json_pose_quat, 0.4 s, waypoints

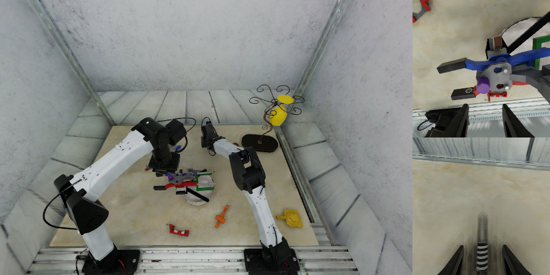R 597 -76 24, 71 7 -70, 10 -99 0, 46. L 270 92 214, 3 0 -100, -10 -99 0, 36. Camera -55 -55 792, 66 -1 -75, -1 -100 0
{"right": {"position": [0.597, -0.076, 0.024], "rotation": [0.019, -0.920, -0.048, -0.389], "gripper": 0.046}, "left": {"position": [0.270, 0.092, 0.214], "rotation": [0.002, -0.999, 0.052, -0.013], "gripper": 0.036}}

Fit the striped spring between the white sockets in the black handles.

{"right": {"position": [0.597, -0.076, 0.008], "rotation": [0.018, -0.920, -0.048, -0.389]}, "left": {"rotation": [0.002, -0.999, 0.051, -0.014]}}
